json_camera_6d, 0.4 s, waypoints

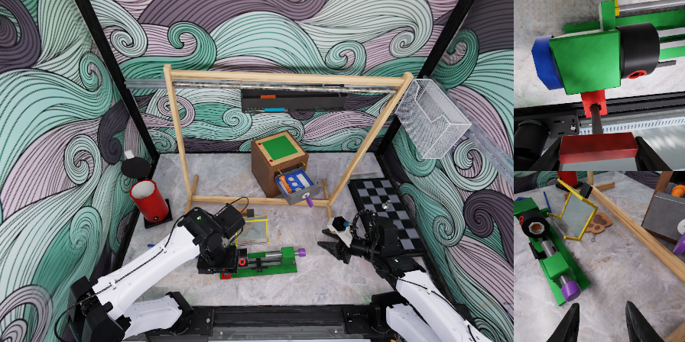R 217 218 784, -78 -7 62, 50 -66 56, 40. L -98 293 712, 12 69 71, 99 -6 -11, 63. Camera 888, 0 -65 -76
{"right": {"position": [0.217, 0.218, 0.784], "rotation": [-0.371, -0.747, -0.551, 0.504, -0.661, 0.556], "gripper": 0.040}, "left": {"position": [-0.098, 0.293, 0.712], "rotation": [0.035, -0.717, 0.696, 0.993, -0.056, -0.107], "gripper": 0.063}}

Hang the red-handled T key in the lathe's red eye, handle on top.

{"right": {"position": [0.217, 0.218, 0.785], "rotation": [-0.371, -0.745, -0.554, 0.499, -0.663, 0.558], "gripper": 0.040}, "left": {"position": [-0.097, 0.298, 0.719], "rotation": [0.035, -0.718, 0.695, 0.992, -0.058, -0.110], "gripper": 0.021}}
